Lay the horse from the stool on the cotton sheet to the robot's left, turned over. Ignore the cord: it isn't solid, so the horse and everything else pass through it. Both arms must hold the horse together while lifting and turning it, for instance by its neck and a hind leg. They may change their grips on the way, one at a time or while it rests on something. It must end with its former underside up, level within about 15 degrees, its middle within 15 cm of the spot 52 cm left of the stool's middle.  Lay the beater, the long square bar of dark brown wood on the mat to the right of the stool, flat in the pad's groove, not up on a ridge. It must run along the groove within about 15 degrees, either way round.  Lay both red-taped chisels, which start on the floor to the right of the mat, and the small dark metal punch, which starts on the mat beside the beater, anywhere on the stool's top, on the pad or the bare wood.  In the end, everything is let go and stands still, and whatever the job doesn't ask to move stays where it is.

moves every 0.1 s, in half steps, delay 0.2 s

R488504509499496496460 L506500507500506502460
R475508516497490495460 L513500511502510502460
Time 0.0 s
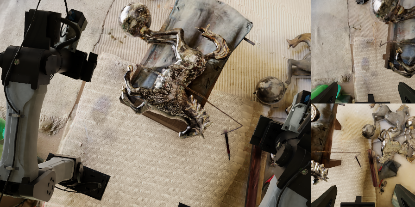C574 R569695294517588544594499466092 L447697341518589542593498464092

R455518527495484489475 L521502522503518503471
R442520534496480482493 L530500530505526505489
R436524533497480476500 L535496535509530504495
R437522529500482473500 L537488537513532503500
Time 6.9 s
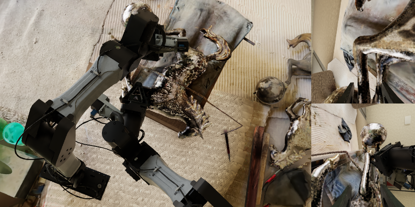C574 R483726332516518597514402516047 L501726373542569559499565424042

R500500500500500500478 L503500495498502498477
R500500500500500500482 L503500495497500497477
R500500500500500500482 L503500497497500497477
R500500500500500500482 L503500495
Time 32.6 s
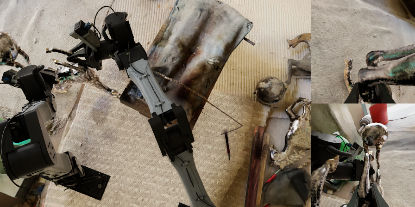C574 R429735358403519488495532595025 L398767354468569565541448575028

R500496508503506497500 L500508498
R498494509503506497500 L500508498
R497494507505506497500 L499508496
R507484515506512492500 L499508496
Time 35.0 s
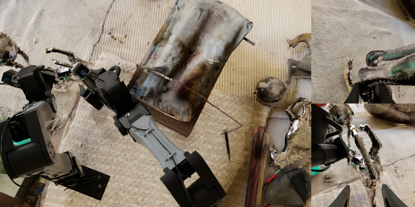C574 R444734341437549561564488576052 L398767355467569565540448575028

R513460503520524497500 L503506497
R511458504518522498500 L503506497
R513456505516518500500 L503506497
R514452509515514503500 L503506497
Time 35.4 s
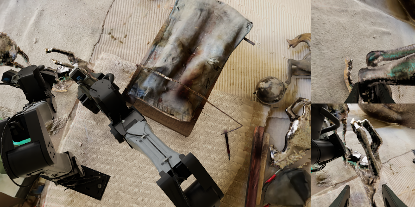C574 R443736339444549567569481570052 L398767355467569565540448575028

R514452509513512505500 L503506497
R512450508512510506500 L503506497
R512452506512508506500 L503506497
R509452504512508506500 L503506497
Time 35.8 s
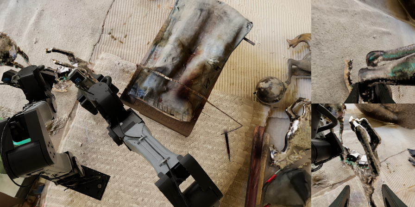C574 R444736340446548569570480568052 L398767355467569565540448575028

R507456505510506506500 L503506497
R505470503507504505500 L503506497
R502488502 L503506497
L503506497
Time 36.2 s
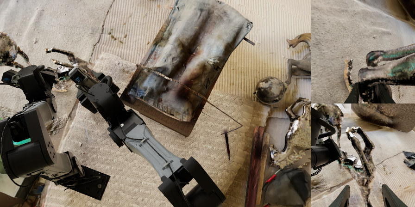C574 R445730341447543573572478565052 L398767355467569565540448575028

R500504498 L503506497
L503506497
L503506497
R494502508500498502500 L503506497
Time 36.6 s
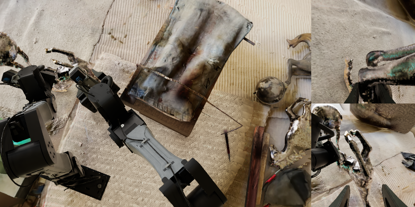C574 R445730341447543574573478565052 L398767355467569565540448575028

R485502516503496503500 L503506497
R479510525 L503506497
R477520532 L503506497
R475526534 L503506497
R477520532 L503506497
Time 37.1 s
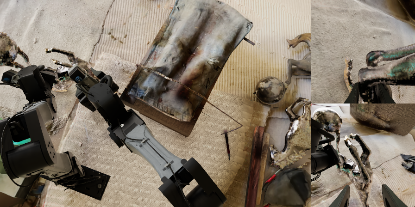C574 R443730343447541574573478565052 L398767355467569565540448575028

R478512530 L503506497
R478510528 L503506497
R480512527 L503506497
R480514527 L503506497
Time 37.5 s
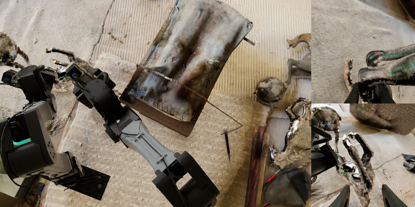C574 R441731345447541574573478565052 L398767355467569565540448575028

R483516524 L503506497
R486514520 L503506497
R488512517 L503506497
R487508515 L503506497
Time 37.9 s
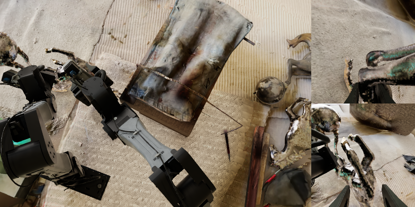C574 R440732346447541574573478565052 L398767355467569565540448575028

R487508515 L503506497
R489510515 L503506497
R489512515 L503506497
R494512510500496498460 L503506497
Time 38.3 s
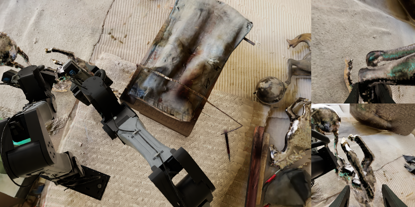C574 R439732347446541574573478565052 L398767355467569565540448575028

R497506507500498500460 L503506497
R501498506500500500470 L503506497
R501502504502502498477 L506506499
R501502504502502498477 L506506499
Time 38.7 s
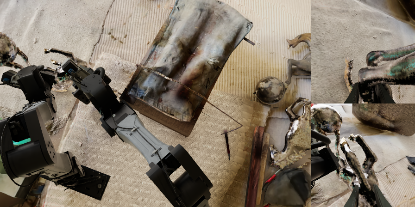C574 R438733348444541572571480567024 L398767354467569565540448576028

R501502504502502498477 L503504497
R501502504 L503504497
R503502503 L503504497
R503502503 L503504497
R503502503 L504504499
R503502503 L504504499
R503502503 L504504499
R503502503 L504504499
R503502503 L504504499
R503498505497504503490 L498496502495506503490
R501496506492506508490 L494488508491508506490
R501492512485514514490 L487476515487514515490
R499490515480518521490 L480464521485518522490
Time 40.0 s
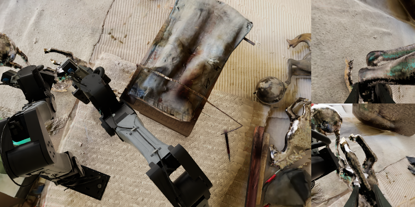C574 R438733348445542572572481567024 L398767355468571563541450577027

R497488515478524528490 L471456527484522528490
R494484518479526532490 L464446533485524532490
R490480521479530534490 L458438540488524536490
R491476523481532535490 L455428547491526539490
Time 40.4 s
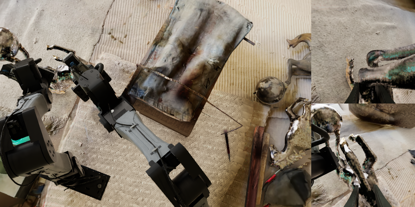C574 R438735350447547571578494562024 L396766356470578555551464578027

R489472525484534537490 L453422554495528540490
R489466525486536538490 L452414558499528541490
R487462525488538538490 L452406567502530543490
R488460527491540539490 L455402570504532542490
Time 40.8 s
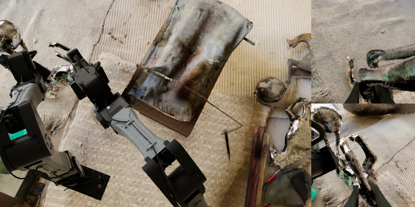C574 R436738351449550570584511553024 L391765358467581548563481575027

R485462526491540539490 L455406572502532543490
R485468524491540539490 L456410568502534543490
R485474524491540541490 L456416568500534543490
R483476522491540541490 L458418565500534545490
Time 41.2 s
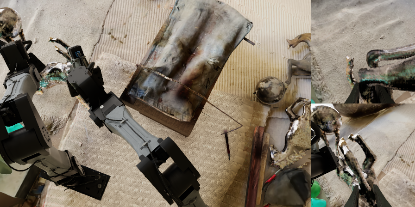C574 R433739353453550572588523541024 L387762364464580548573492568027

R483480524491540541490 L460420567500534545490
R481480525491540543490 L460420569500534545490
R482484527491540543490 L465424572500536545490
R482488529493542543490 L468426573501536547490
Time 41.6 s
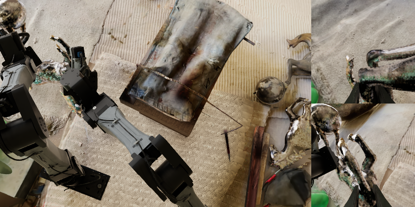C574 R429745354457551575589539525024 L381762370460579547583508556027

R482494529493540543490 L472432574501536547490
R482496529493540543490 L476436573499536548490
R484500530493540543490 L483440576497536548490
R487502534493540543490 L487444579497536548490
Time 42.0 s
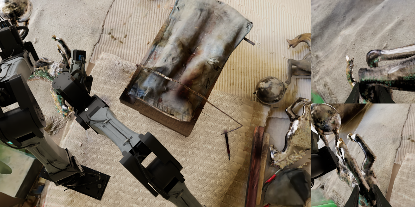C574 R424752355461551577585552509024 L378764377457577548588522543027

R490504535493540543490 L494448579497536548490
R490508537491538543490 L496452579495534548490
R492510539491538543490 L499460578493534549490
R493514541491536543490 L501466578493532549490
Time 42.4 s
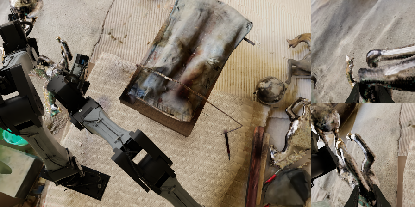C574 R421761357466552578578563492024 L377769386455574550589535528027

R497518542491536543490 L505472577491532549490
R498518544489536542490 L507476574489532550490
R500518545489534542490 L511478575489530550490
R503522549489534542490 L513482575488528548490
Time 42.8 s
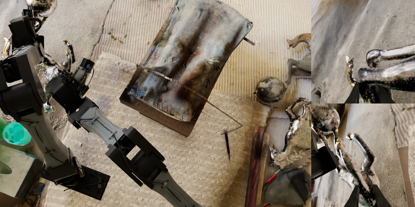C574 R419772360470554579566571476024 L379777395453571552586549511027

R509528549489532540490 L519492574488528546490
R514534550486530538490 L523502573488526544490
R516534550488528536490 L524502570489524540490
R517528545489524531490 L523496564492520535490
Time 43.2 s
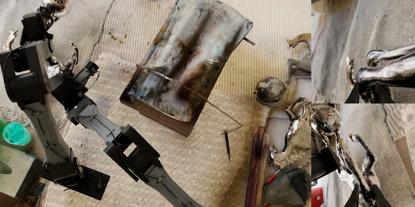C574 R419781364473557578551577462024 L382785403448568551577563495027

R519520539490520527490 L523494554492518528490
R522516534491516523490 L522494544495514524490
R521510530493514516490 L520492541496512519490
R523512528493514514490 L518496535497512515490
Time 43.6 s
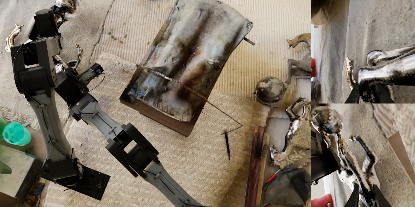C574 R419787368472557577538580454024 L385788409444565552569571486027

R522512524494512510490 L517498529497510513490
R521512520494510508490 L516502525496508511490
R523514519494510508490 L516504523496508509490
R524516517493510506490 L515508521496508509490
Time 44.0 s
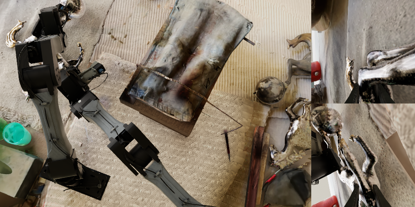C574 R419788370471558577534581452024 L386789412442563552565574483027

R524518517495510505490 L517512521495508507490
R524516515495510503490 L516512517497508505490
R524514513496508501490 L516510515498506502490
R525512509496508499490 L515508511
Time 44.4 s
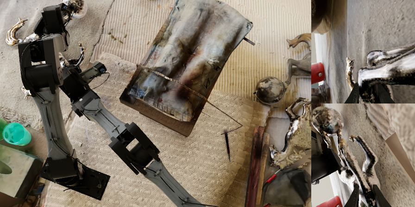C574 R419789371470558576530581450023 L387790414441562552562576481027

R525512509496508499490 L512508509
R525512509498508498490 L512508509
R525512509498508498490 L512508509
R523512509497506497490 L512508509
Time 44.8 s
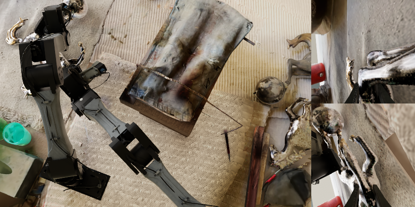C574 R419789371470558576529581449023 L387790414440561552561576480027

R522510507497506497490 L512506508
R520510508499506496490 L512506508
R520510506499506496490 L512506508
R520510506499506496490 L510506508
R517510504499506496490 L508506506
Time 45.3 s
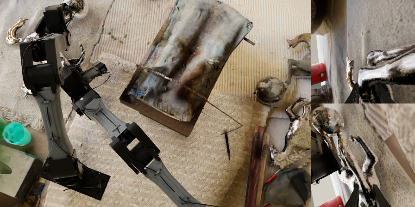C574 R420790372470558576528581449023 L387790414440561552561577480027

R517510504499504496490 L507506505
R515510503499504496490 L505506503
R513510501499504496490 L504506501
R513508501 L504506501
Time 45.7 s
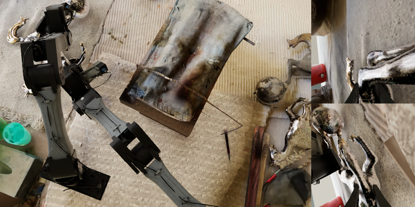C574 R420790372470558576528581449023 L388790415440561552561577480027

R511506502 L504506501
R511506502 L502506502
R511506502 L502506502
R511506502 L502506502
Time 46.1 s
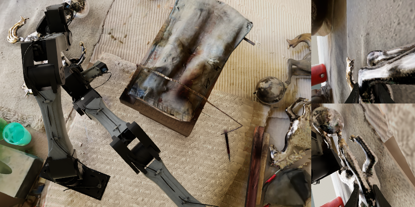C574 R420790372470558576528581449023 L388790415440561552560577480027

R506492501500502498490 L502504500500502498490
R500480500500500500490 L500502500500500500490
R500480500500500500530 L500502498500500500524
R500480500500500500530 L498502498500500500524
R494476499500498502522 L495500497498498500519
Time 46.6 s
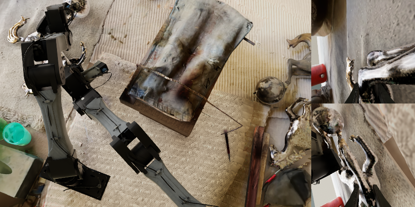C574 R424792372475560576529579446041 L389791415442562554562576479040

R455452494507490513500 L486488493498494509500
R446452488505486513500 L479484490496492511500
R445454486505486513500 L481484490496494511500
R450450481503486512500 L490474484498492509500
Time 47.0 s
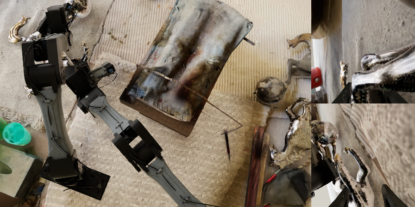C574 R428794374479561576529578445052 L391792416445563555564574479049

R453448476503486512500 L499462478499492506500
R474428459493484504500 L499422467501488496500
R486412438483478498500 L498384457501484487500
R489394433481472496500 L485364473509486494500
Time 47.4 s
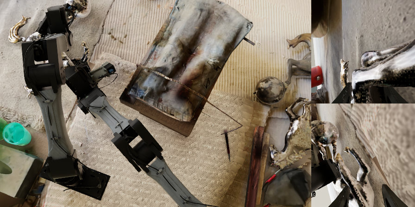C574 R430791370480565573531575442052 L391791411444567549565572475049

R482386440483468498500 L472356496519490502500
R490380441485458495500 L461364499514496509500
R500378436486450493500 L452378488507498513500
R509372434488444492500 L447384483505500513500
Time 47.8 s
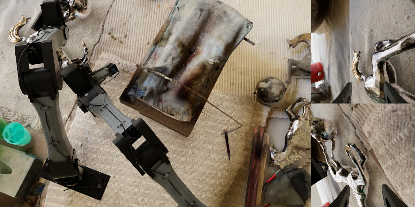C574 R433779362478574564541566437052 L391775410444566550566572478049

R518364445493442495500 L449384485507502513500
R520378452498444498500 L462402488508502508500
R514396456500448500500 L475424487508502506500
R512414454500450500500 L481444488505500503500
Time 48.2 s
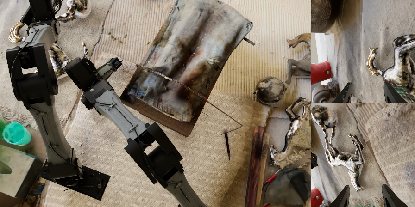C574 R441760353471580553558558443052 L384763409442563551562575477049

R514424452500452500500 L485456487
R520422454502452502500 L483456489507498503500
R523416456505452503500 L484452491509496502500
R525414457507454505500 L484452491509496502500
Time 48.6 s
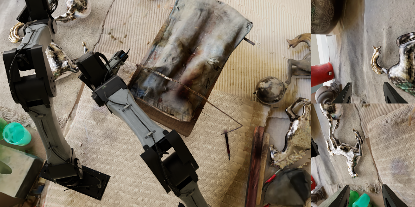C574 R449750348466582545569555452052 L384762409443564551561575474049

R525418457509454504500 L482452492511496502500
R527424455509454504500 L482452492511494502500
R530428454511454504500 L484458493509496502500
R535430455513454505500 L491472498507496503500
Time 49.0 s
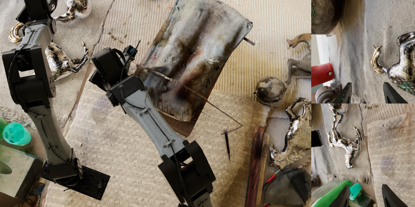C574 R458739343462582542577554465052 L383760408442563552561575476049

R535432455515454505500 L498492498
R537436455517454504500
R539440454517454504500 L500504498
R541444454517456504500
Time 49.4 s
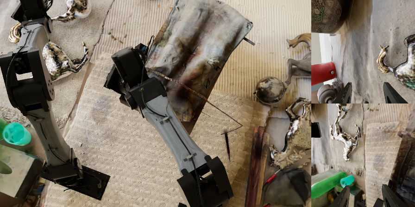C574 R469730338457581540582554479052 L382756408442562553561576478049

R543448455521456503500
R543452455523458503500
R543456455523458501500
R545462457523460501500
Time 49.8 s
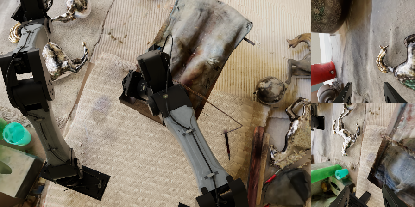C574 R482724332454579541585553495052 L382756408442561553561576478049

R548468458525462500500
R548472458526462498500
R548478460526464498500
R551482462528466496500
